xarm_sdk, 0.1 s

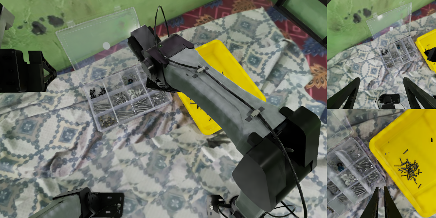R 370 -4 117, 33 -9 -94, -15 -99 4, 13. L 280 279 317, 49 1 -87, 2 -100 0, 92. Camera 93 1 622, 35 1 -94, 2 -100 -1
right.set_servo_cartesian([369.5, -4.1, 117.2, 177.5, -20.0, -7.6])
right.set_gripper_position(118)
left.set_servo_cartesian([279.9, 279.4, 316.8, -179.8, -29.3, 0.9])
left.set_gripper_position(850)

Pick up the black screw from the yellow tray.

right.set_servo_cartesian([359.7, -54.6, 124.9, 176.2, -19.4, -18.1])
right.set_gripper_position(119)
left.set_servo_cartesian([280.0, 279.4, 316.9, -179.8, -29.4, 0.9])
